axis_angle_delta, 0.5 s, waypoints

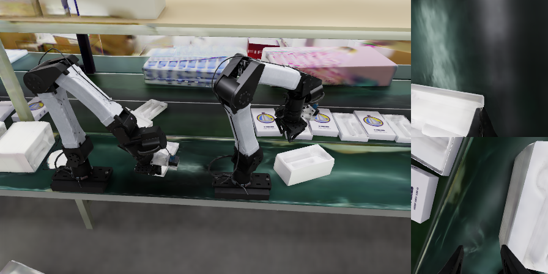R 155 -446 100, 21 -3 -98, -86 -48 -17, 46. L 28 16 9, 26 -30 -92, -94 16 -31, 3. Camera -703 -198 710, 80 5 -59, 6 -100 0

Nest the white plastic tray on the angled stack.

right position: 4.7 17.4 4.8; rotation: 0.98 -0.12 0.15 43.2; gripper: 4.7
left position: 1.4 -2.0 6.1; rotation: -0.79 0.20 0.57 14.3; gripper: 0.0
